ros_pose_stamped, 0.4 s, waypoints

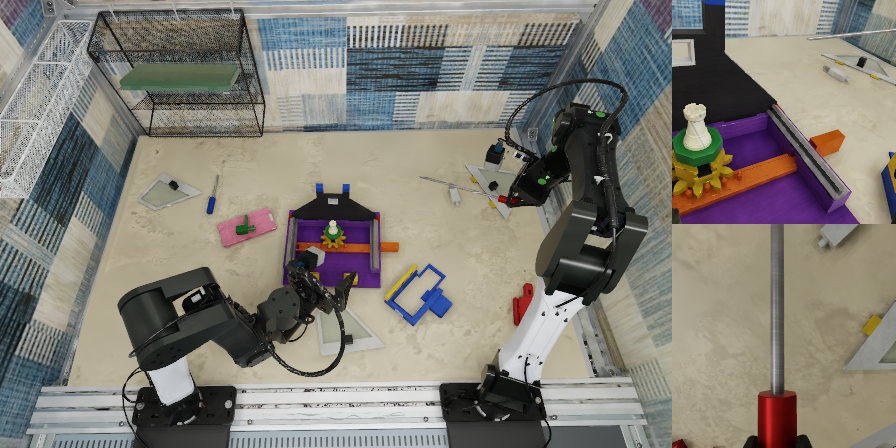R 393 -393 155, 8 23 -97, 81 -58 -6, 16. L 261 6 105, 80 -58 -17, -56 -81 17, 92. Camera -102 -11 898, 51 1 -86, -1 -100 -2
right_pose: {position: {x: 0.3929, y: -0.3926, z: 0.1548}, orientation: {x: -0.883, y: -0.452, z: -0.091, w: 0.083}}
right_gripper: {position: 0.0160}
left_pose: {position: {x: 0.2611, y: 0.0059, z: 0.1050}, orientation: {x: 0.746, y: -0.172, z: 0.591, w: 0.253}}
left_gripper: {position: 0.0921}

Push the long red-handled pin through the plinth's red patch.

right_pose: {position: {x: 0.4140, y: -0.3772, z: 0.0602}, orientation: {x: -0.712, y: -0.656, z: -0.178, w: 0.174}}
right_gripper: {position: 0.0000}
left_gripper: {position: 0.0924}
